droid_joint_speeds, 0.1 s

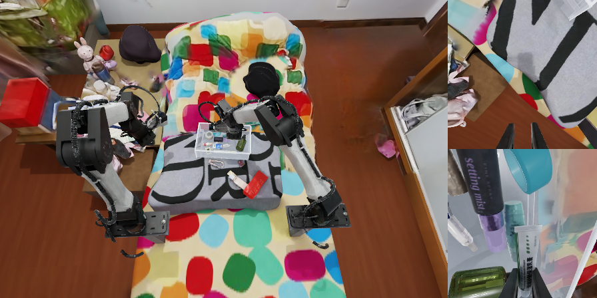R joints 36 148 99 -29 15 -48, 431 -56 50, 32 -10 -94, 94 -12 33, 14. L joints 3 104 59 -39 10 53, 326 300 174, 12 -16 -98, -77 -64 1, 16. Camera -174 21 996, 48 -2 -88, -4 -100 0

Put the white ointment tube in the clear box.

[-0.01, 0.00, 0.00, 0.00, 0.00, -0.01, 0.88, 0.00, 0.00, 0.00, 0.00, 0.00, 0.00, 0.83]
